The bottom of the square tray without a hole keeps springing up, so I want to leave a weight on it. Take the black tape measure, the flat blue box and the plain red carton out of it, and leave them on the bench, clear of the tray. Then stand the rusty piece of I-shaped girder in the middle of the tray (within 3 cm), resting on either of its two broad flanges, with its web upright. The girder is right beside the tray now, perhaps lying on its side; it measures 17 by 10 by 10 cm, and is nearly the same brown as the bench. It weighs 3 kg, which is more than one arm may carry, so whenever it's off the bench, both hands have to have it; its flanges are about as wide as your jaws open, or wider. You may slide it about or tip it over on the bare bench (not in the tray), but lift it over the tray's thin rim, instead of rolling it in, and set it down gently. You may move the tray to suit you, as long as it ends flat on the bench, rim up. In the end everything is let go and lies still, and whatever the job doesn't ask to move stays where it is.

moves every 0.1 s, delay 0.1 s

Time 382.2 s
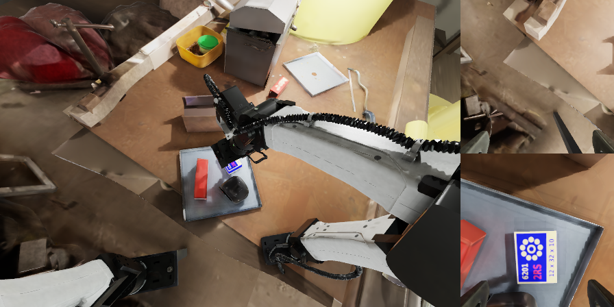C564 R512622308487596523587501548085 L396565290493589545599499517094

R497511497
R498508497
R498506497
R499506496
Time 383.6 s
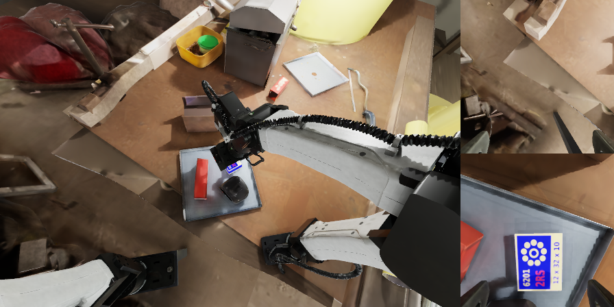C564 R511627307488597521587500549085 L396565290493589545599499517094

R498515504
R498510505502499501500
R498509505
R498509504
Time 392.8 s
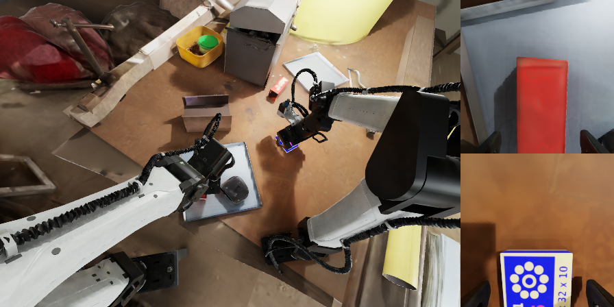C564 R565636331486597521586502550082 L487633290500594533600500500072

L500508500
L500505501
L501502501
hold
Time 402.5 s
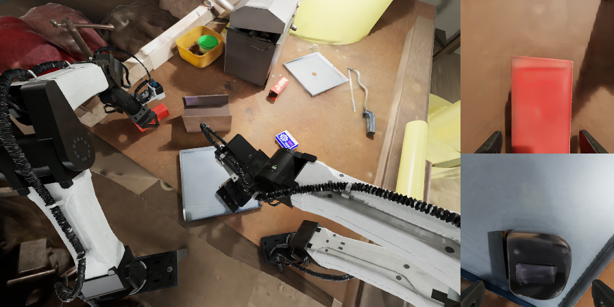C564 R516628282484597518574500567092 L437637349526594522570497429070

R496515502 L499497501
R497515501 L499497500
R497514501 L499497500
R497510501501501501500 L499497500
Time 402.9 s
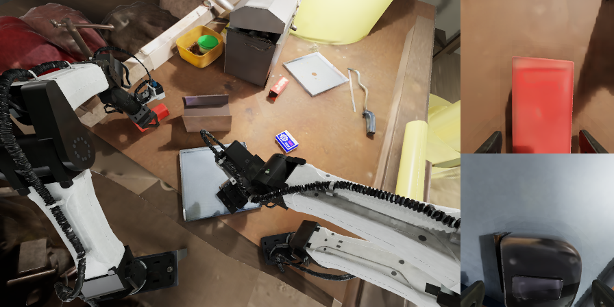C564 R516632282483597518575501566092 L437637350526594522570497429070

R498509501 L499498499
R499509501 L499498499
R500511501 L499498499
R500510500 L500498499
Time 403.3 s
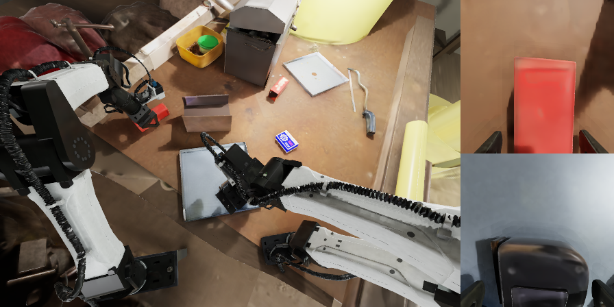C564 R516635282483597519575501566092 L437637350525594522571498429070

R500507500 L500498499
R500504501 L500498499
R500503500 L500498499
R501504500 L501498499
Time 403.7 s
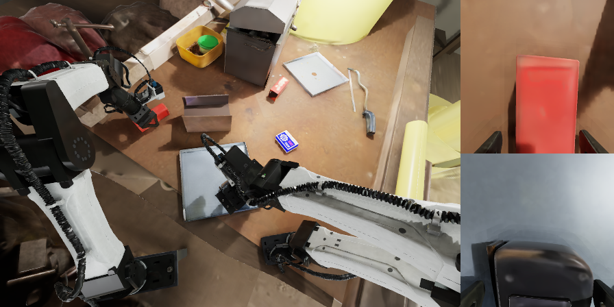C564 R515636282482596519575501566092 L436637350524594522571498430070

R501503499 L501498499
R501502499 L500498499
L500497499
L500497500
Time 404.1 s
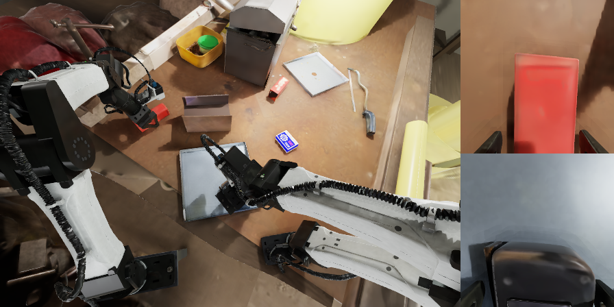C564 R515636282483597519575501566092 L436637350524595522571498430070

R501501500500500500460 L501497500
R500500500500500500460 L500496501
R500500500500500500473 L500497500
R500500499499500500480 L500497500
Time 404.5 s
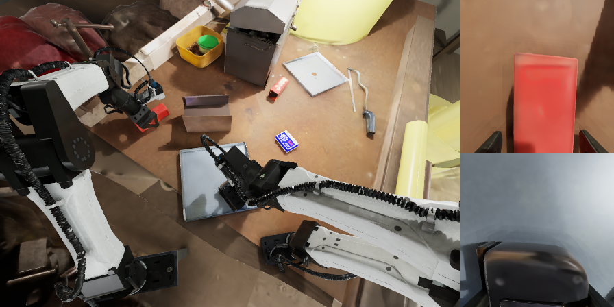C564 R516636282483597520576500565068 L436637350524594522571498430070

R500500499499500500480
R500500499499500500480
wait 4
R503485500 L500489500
R506470502 L500477500
R518465507500498501490 L500469501
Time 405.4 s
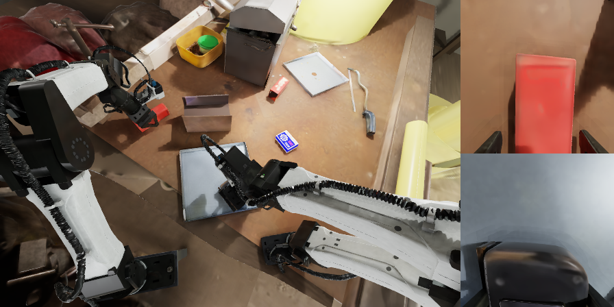C564 R517636281485597518576499565068 L436636349524594522571498430070

R528464514502495502490 L500463502
R535469516502492503490 L500464500
R537478513501488501490 L501472498501502500500
R536484512501486501490 L502480496502504500500
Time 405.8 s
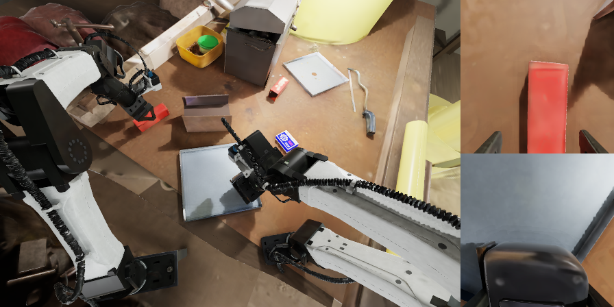C564 R529629286486597518578500563068 L436626351524594525571501430070

R535486514502484502490 L502484496503505500500
R521487510503485503490 L502488497503505500500
R520487511503484504490 L504493496505507500500
R522487512503484504490 L505497496508509500500
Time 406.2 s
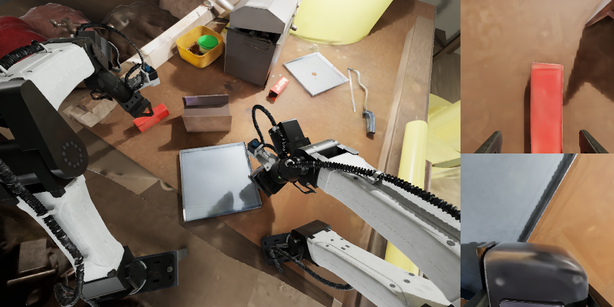C564 R540629290485598516573501568068 L436622350523593527569504428070

R532487517503486504490 L506499498511512500500
R521488514504487503490 L504496505512510500500
R520493513504484503490 L504493509515511500500
R522496514503483503490 L506493509518513501500
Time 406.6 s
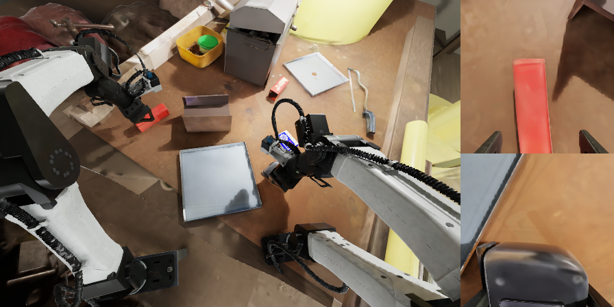C564 R550629293483597515569501572068 L438622347525592531563509423070

R524497515503486503490 L506494507517512501500
R519503516504485503490 L508493508520514501500
R513510515506483503490 L510492510524516501500
R506513514506486504490 L514491507526518502500
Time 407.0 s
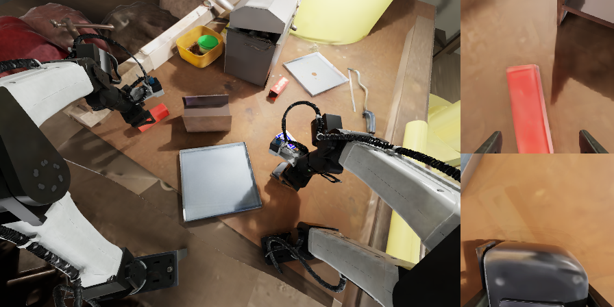C564 R558633294481598509563505578068 L441623345527588540554520418070

R502513513507490503490 L515487508527520502500
R497506510507492503490 L517483511529520503500
R496502506505495503490 L518481511530520503500
R496499504504496503490 L520482509530521503494
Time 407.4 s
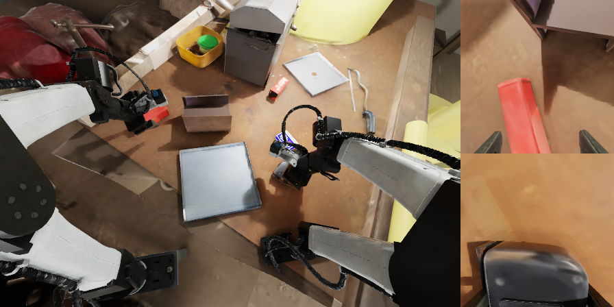C564 R560637297481597512558502581068 L445622343533579552540538417070

R496499502503497504490 L521483508529521502494
R496499501502497504490 L523484508529521503494
R496499501502497504490 L523484507530521503500
R496499500501498503490 L524485507530521503500
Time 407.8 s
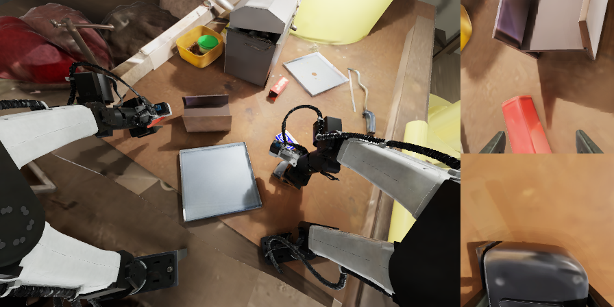C564 R560637298479597513557501582068 L450621341541568562525556421063

R497499500 L525485508530521503500
R498499500 L525487509531522503495
L525488508531522503495
L523492508530522503495
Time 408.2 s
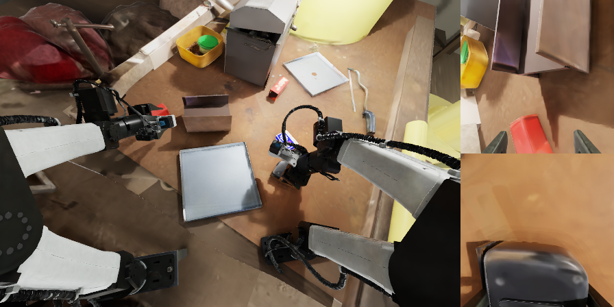C564 R559637298477597513555502583068 L456620340550553568511574434058

L522498507529522503500
L520507507527522503500
L517512504525522503500
L513509503519517503500
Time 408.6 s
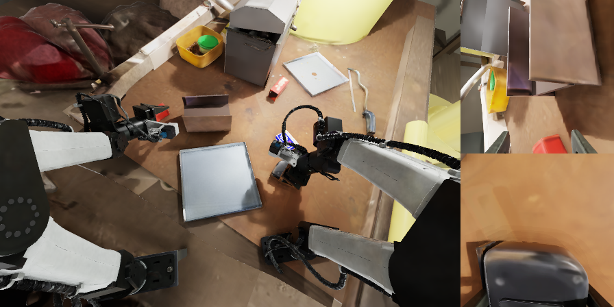C564 R559637298477596513555502583068 L461619342561538569498588453056

L511507502520516503500
L510508502521516502500
L507512501516514502500
L505513500517515502500
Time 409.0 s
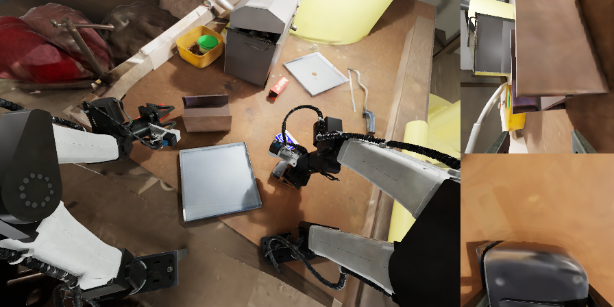C564 R559637298477596513555502583068 L464621342569529566491594468056

L504508501520516503500
L503509503518514502500
L503508504514511502500
L502504504510508501500
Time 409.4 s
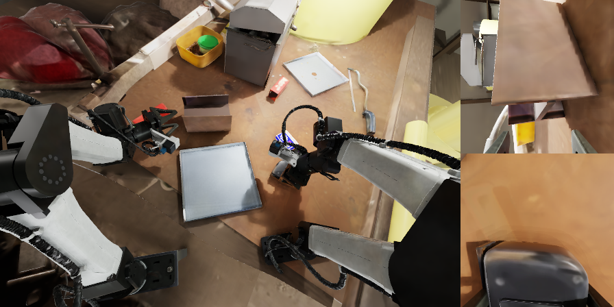C564 R559637298477596513555502583068 L465623342576522561487597482056

L501503504508505501500
L500506504505504500500
L499509503503503500500
L499510503
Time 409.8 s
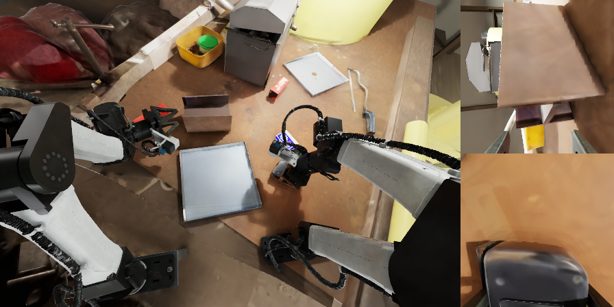C564 R559637298477596513555502583068 L465621342578519560486598488056

L499510503
L499509502
L499505501
hold
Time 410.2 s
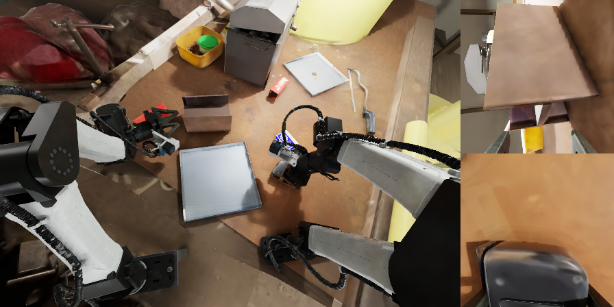C564 R559637298477596513555502583068 L465624342579518559486598489056

hold
hold
hold
hold
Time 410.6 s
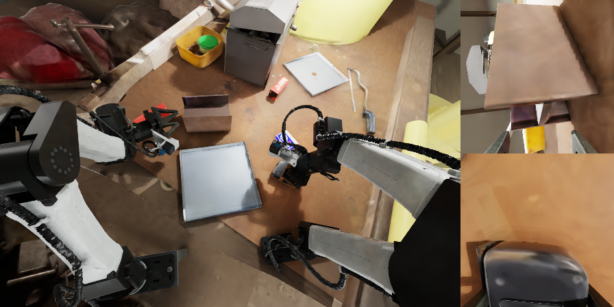C564 R559637298477596513555502583068 L465623343579518559485598490056

hold
R501499501500500500527
R501499501500500500527
R501499501501500500521
hold
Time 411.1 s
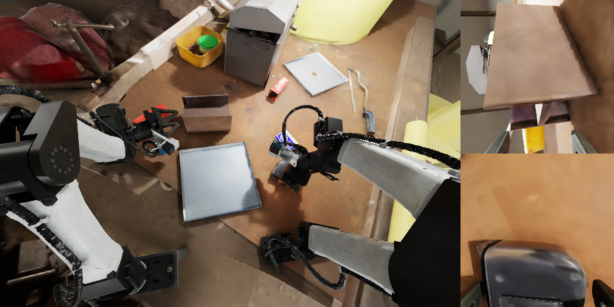C564 R559637298477596513556502583093 L465623343579518559485598490056

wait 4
R499488500
R499476500
R499466501
R498462499
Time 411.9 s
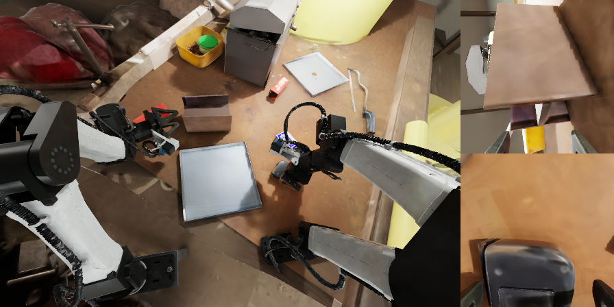C564 R560631301478596518556497583093 L465623343579518559485598490056

R493471496498497501500
R489479496499495502500
R484488501504490503500
R480491509510485503500
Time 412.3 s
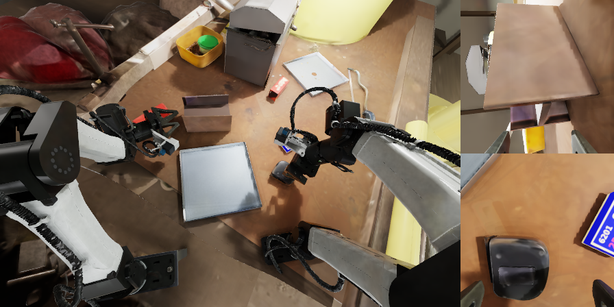C564 R559623303478595522555494584093 L465623343579518559485598490056

R476491517515482504500
R474492523519480504500
R472495527521479504500
R471497528521479504500
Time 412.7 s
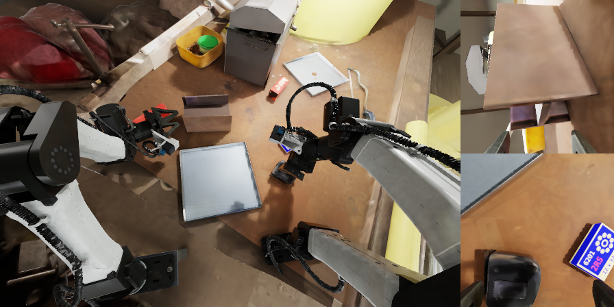C564 R554620308472590532541482589093 L465623343579518559485598490056

R471497530522479504495
R471496531523479504495
R471498532524478504492
R471499532523478504495
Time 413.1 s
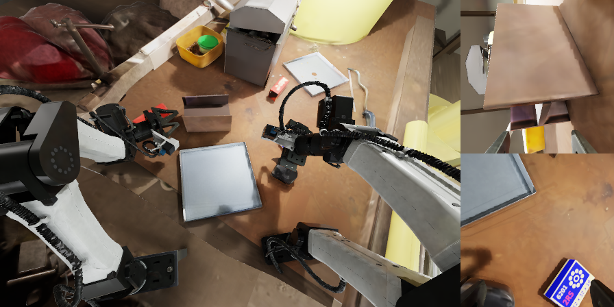C564 R547618317462581545525463589087 L465623343579518559485598490056

R470500532523478504492
R469499531523478504494
R469498531524478504492
R469497531524478504494
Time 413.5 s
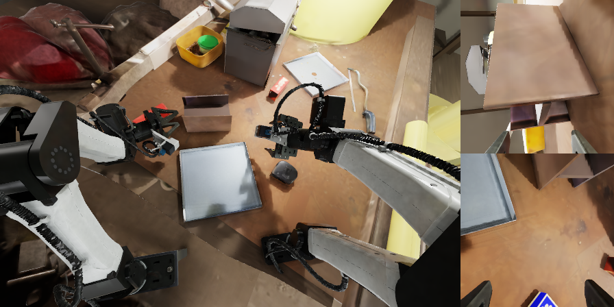C564 R540618326451570552511445583077 L465623343579518559485598490056

R469497530525478504492
R468496529525477504494
R468496528525477504492
R468495528525477504494
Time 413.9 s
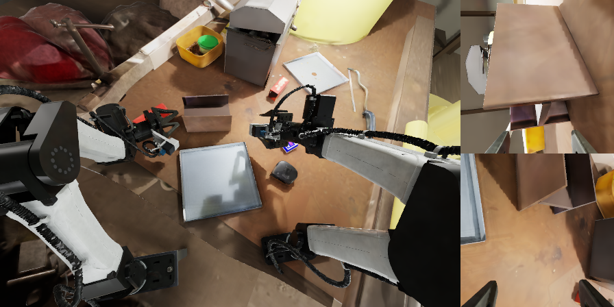C564 R534618335439557555498429571067 L465623343579518559485598490056

R467493529527477504492
R467491531528477505494
R467491530530477505492
R469494526529478505494
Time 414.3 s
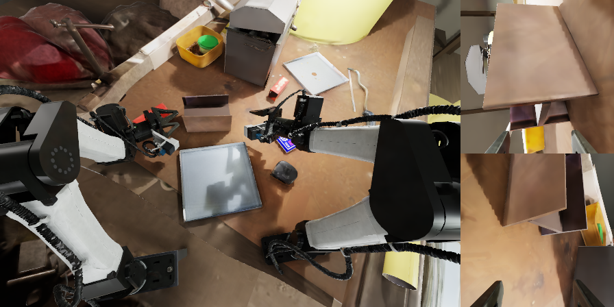C564 R527620343427544553489417554057 L465623343579518559485598490056

R475494517523483503500
R478496512522484503500
R480498510521484503500
R481503509519484503500
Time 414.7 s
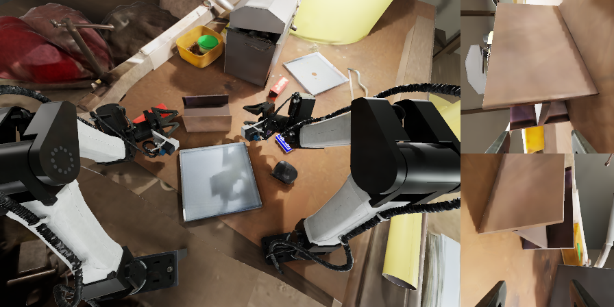C564 R522620348419532550486408535054 L465623343579518559485598490056

R483506505518485503500
R484504502517485503500
R486505501517485503500
R488504500514488502500
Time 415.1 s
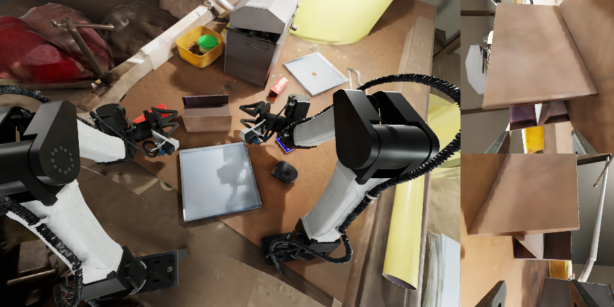C564 R519622349413523544485403521054 L465623343579518559485598490056

R489506500511490501500
R490508499509492501500
R491509500506494501500
R492509499503496501500
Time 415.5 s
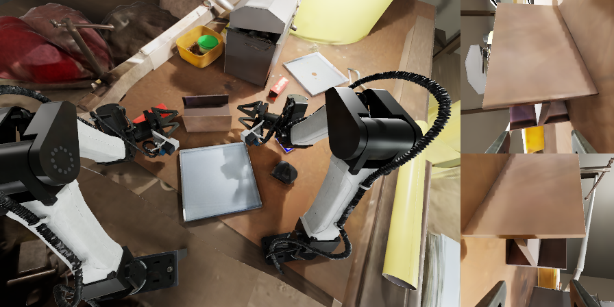C564 R518622350410519540484402511054 L465623343579518559485598490056

R493507498502497501500
R493506498501497500500
R493508498500497500500
R493509498500497500500
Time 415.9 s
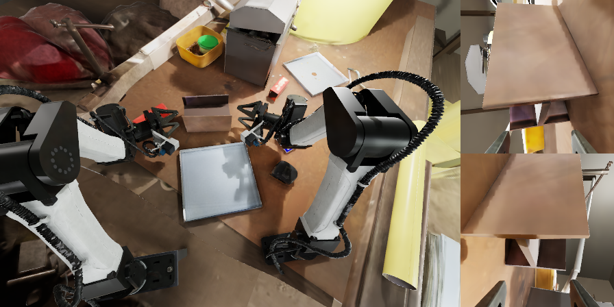C564 R518622350410518540484402509054 L465623343579518559485598490056

R494508498
R496505498
R498501499
hold
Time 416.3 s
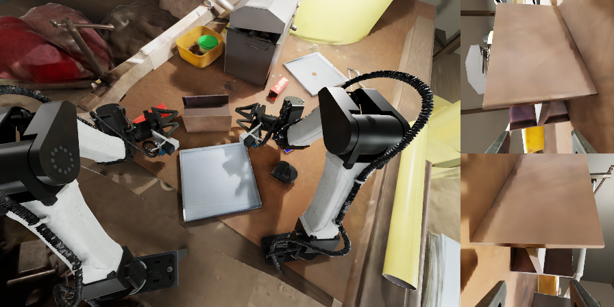C564 R516624349409518538484402509054 L465623343579518559485598490056

hold
hold
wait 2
R488501504 L507500510
R479502507 L513501517
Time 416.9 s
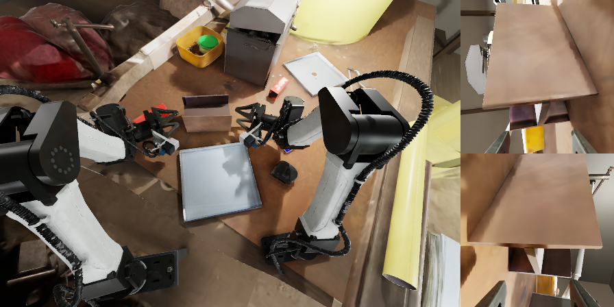C564 R515624349409518537484402508054 L465624343579518559485598489056

R479502508 L514500519
R483503510498503500500 L518497519
R489503513497505500500 L518496517
R491503514497506500500 L516496517
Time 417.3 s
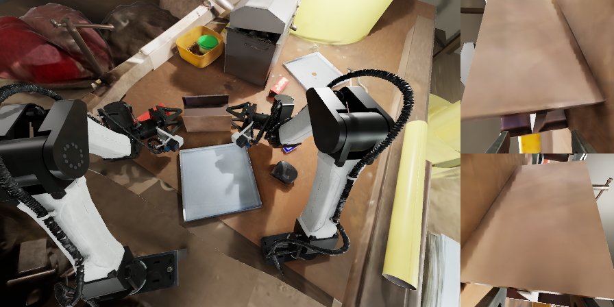C564 R507624350407517533484401505054 L469626347579519559486598487056

R492503512497506500500 L515495515
R494503511497506500500 L512493513504500500500
R496503511497506500500 L511492512504500500500
R496503511497505500500 L510491513505500501500
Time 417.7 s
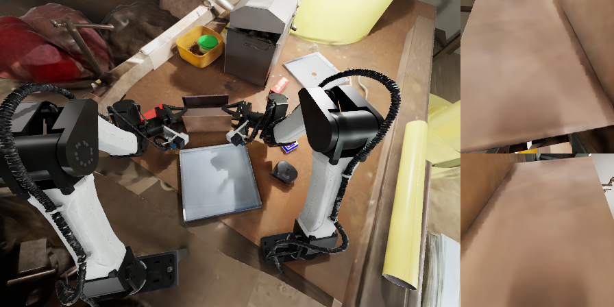C564 R504625352407517534484401506054 L472627350578520559486598484056

R496502510497505500500 L511491513506500501500
R496502510498505500500 L512491512506501501500
R497503509497505500500 L510491510505501500500
R500503508497505500500 L508490509506501500500
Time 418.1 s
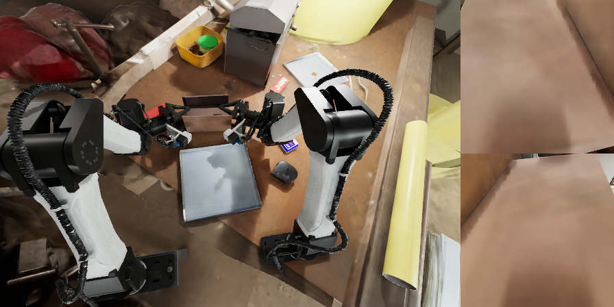C564 R502625353408517534484401505054 L474628351578521559486598484056

R501502506497505500500 L506489508506500501500
R502502505497504500500 L505489507506501501500
R502502505497504500500 L506488507506501501500
R502502505497504501500 L506488506506501501500
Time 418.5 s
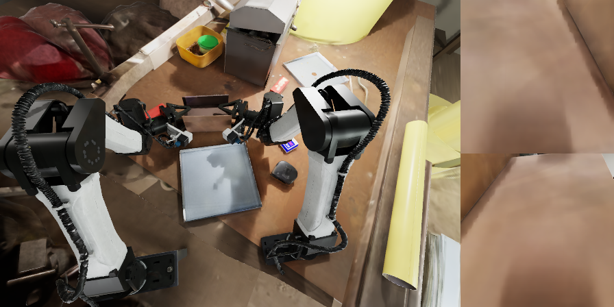C564 R501625354408517535484402506054 L474628352578521559486598484056

R502501505498504500500 L505490505506501501500
R502501504498503500500 L503492503505500500500
R501500502 L500495503503500500500
R501499501500501500460 L499497502502500500460
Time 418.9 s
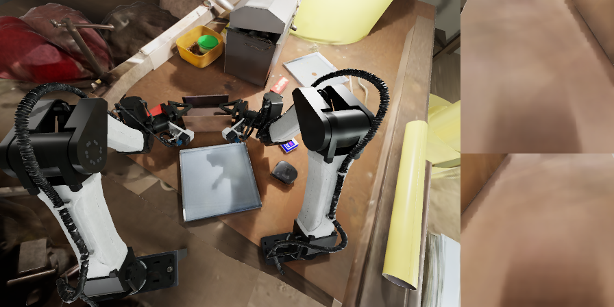C564 R502626355409518537484402509054 L476625353578518559486598489056

R500499500500500500460 L499499501500500500460
R500499499500500500465 L500501499500500500464
R500496499502499501484 L500499499500500500484
R500499498499499501488 L501500498500501500490
